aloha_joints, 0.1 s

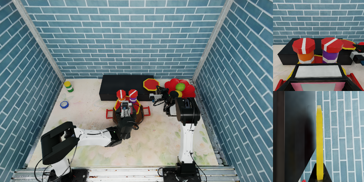R joints 0 133 64 69 -28 -88, 565 -230 106, 89 46 -2, 4 -2 100, 6. L joints -62 102 52 36 -61 -14, 330 -7 198, 99 -1 -13, -1 -100 2, 70. Camera -120 -52 890, 64 -2 -77, -1 -100 1
[-1.087, 1.789, 0.908, 0.632, -1.066, -0.244, 0.76, 0.002, 2.329, 1.109, 1.206, -0.486, -1.544, 0.06]

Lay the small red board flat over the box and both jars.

[-1.087, 1.789, 0.908, 0.632, -1.066, -0.244, 0.62, 0.002, 2.298, 1.100, 1.203, -0.487, -1.544, 0.00]
